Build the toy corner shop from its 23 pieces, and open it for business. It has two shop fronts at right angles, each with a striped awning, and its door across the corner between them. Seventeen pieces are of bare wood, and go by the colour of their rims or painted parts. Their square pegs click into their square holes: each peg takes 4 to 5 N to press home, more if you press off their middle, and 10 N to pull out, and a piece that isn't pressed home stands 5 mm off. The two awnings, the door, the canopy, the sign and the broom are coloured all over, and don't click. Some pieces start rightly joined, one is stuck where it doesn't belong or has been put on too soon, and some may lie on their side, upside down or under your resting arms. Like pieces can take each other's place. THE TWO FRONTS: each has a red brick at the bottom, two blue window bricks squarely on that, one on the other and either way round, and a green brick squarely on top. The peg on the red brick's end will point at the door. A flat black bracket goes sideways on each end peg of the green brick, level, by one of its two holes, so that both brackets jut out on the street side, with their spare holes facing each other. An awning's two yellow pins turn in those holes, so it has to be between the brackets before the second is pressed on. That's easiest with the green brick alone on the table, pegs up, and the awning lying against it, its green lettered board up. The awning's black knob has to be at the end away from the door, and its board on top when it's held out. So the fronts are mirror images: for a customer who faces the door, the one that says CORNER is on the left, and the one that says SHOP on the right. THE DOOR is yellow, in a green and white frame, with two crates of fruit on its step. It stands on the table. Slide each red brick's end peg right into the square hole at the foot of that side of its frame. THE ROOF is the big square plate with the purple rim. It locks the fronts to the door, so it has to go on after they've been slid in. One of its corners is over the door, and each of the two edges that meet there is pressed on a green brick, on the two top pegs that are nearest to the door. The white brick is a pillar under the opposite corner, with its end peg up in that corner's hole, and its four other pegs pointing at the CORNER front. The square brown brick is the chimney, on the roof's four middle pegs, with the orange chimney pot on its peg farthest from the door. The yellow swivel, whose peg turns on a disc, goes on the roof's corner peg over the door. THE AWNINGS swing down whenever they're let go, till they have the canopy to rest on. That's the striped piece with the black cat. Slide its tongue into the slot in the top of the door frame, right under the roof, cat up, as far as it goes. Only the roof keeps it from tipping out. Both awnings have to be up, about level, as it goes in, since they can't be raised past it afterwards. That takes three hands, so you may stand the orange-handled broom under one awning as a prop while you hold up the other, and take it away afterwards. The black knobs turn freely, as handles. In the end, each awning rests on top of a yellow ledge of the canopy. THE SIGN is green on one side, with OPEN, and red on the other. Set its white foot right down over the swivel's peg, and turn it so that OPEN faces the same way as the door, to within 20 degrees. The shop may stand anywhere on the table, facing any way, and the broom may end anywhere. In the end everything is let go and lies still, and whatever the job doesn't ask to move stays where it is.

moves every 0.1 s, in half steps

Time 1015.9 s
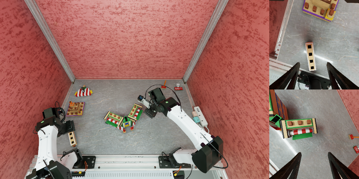C550 R526677354474587542553476582068 L394698322490596525591499541070

L506528461494488501500
L506534461494488501500
L502528470497488503500
L499518479501490506500
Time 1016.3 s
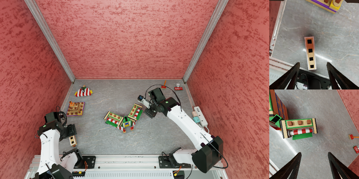C550 R526677354474587542553476582068 L396703318491597522590498544070

L495514488501492506500
L492514494501492506500
L491514498499494504500
L491516498499494504500
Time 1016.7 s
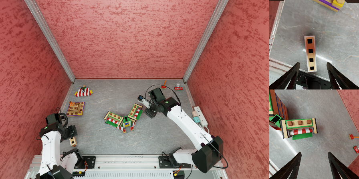C550 R526677354474587542553476582068 L396705317490597523589499545070

L491516498499494504500
L493512496500494503500
L494508495499494504500
L494502495
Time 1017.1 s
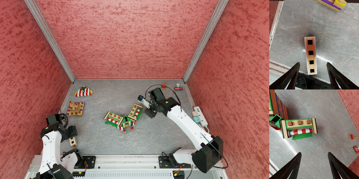C550 R526677354474587542553476582068 L395707318489597523589499546070

L495502493
L496502492
L498502493
L498502493
L496502492
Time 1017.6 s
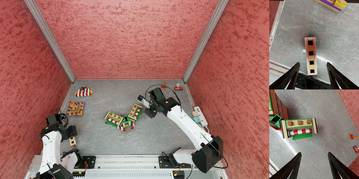C550 R526677354474587542553476582068 L395707318489597524589499546070

L496502492
L496502492
L499502492
L499502492
L499502492
L498502490
L494522492496494502500
L492538494499492502500
L494536495499494502500
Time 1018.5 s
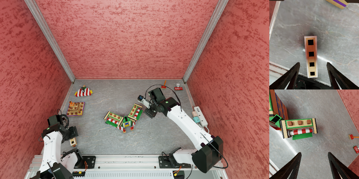C550 R526677354474587542553476582068 L395711317489597522588499547070

L492530501500494503500
L488524508502494504500
L489522507502494504500
L489520504502494504500
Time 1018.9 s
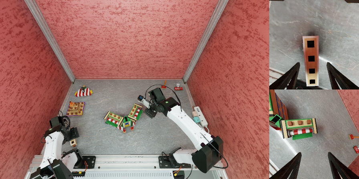C550 R526677354474587542553476582068 L395716317489597522588499548070

L491516505502496504500
L491516505
L492512504
L492512504
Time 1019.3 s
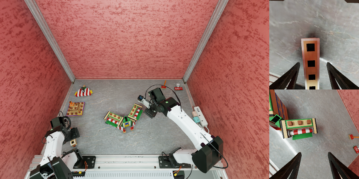C550 R526677354474587542553476582068 L394718318489597522587499548070

L492512504
L492516501
L493510499
L494504498
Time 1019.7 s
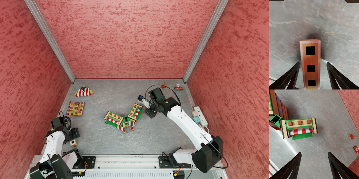C550 R526677354474587542553476582069 L394720319489597522587499549070

L494500498
L495502496
L495502496
L497502495
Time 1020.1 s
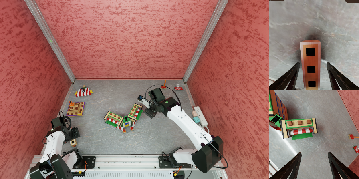C550 R526677354474587542553476582069 L394720319488597523587499549070

L497502495
L497502495
L497502495
L498502493
L498502493
L498502493
L498502493
L498502493499496502460
L497500495499498502460
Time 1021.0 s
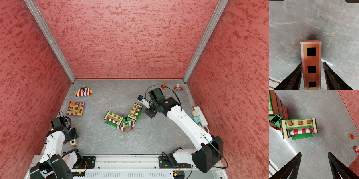C550 R526677354474587542553476582069 L394720319488597522587500549042

L498500496499498502466
L498498499500498500487
L498498499500498500488
L498498499500498500488
L498498499500498500488
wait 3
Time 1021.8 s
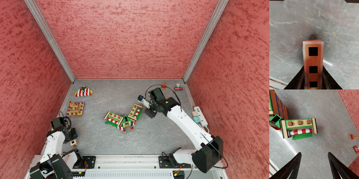C550 R526677354474587542553476582069 L393720319488597522587500550031

hold
hold
hold
L500466500
L500432500
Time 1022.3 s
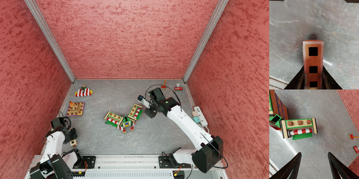C550 R526677354474587542553476582069 L394719318488597521587500550031

L493398530502506501490
L488382558502512501490
L493396583497518500490
L502412595494522498490
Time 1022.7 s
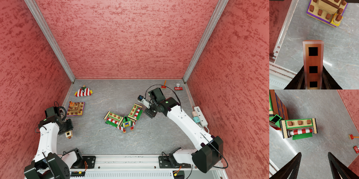C550 R526677354474587542553476582069 L390700329487596525589500546031

L505436590494522498490
L506450583497518497490
L507458576497516497490
L509472555498514499490
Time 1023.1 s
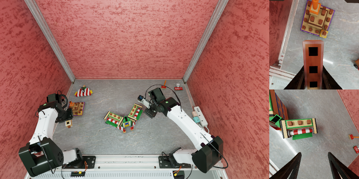C550 R526677354474587542553476582069 L390692343490597524593500538031

L511474561498514499490
L516476568498516499490
L518472588500518500490
L513480568500514500490
